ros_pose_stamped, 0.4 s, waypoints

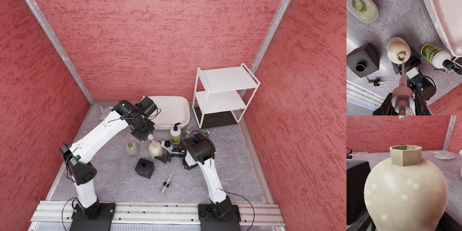R 315 17 37, 11 99 -8, 99 -11 0, 77. L 297 43 244, 17 -16 -97, 77 -59 23, 30. Camera -110 -89 898, 64 1 -77, 1 -100 0
right_pose: {position: {x: 0.3155, y: 0.0175, z: 0.0373}, orientation: {x: -0.547, y: -0.490, z: -0.507, w: 0.451}}
right_gripper: {position: 0.0767}
left_pose: {position: {x: 0.2974, y: 0.0429, z: 0.2438}, orientation: {x: 0.891, y: 0.439, z: 0.043, w: 0.110}}
left_gripper: {position: 0.0297}

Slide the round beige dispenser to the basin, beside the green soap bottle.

right_pose: {position: {x: 0.3156, y: 0.0174, z: 0.0373}, orientation: {x: -0.547, y: -0.490, z: -0.507, w: 0.451}}
right_gripper: {position: 0.0357}
left_pose: {position: {x: 0.3142, y: 0.0338, z: 0.1754}, orientation: {x: 0.895, y: 0.444, z: 0.013, w: 0.033}}
left_gripper: {position: 0.0188}
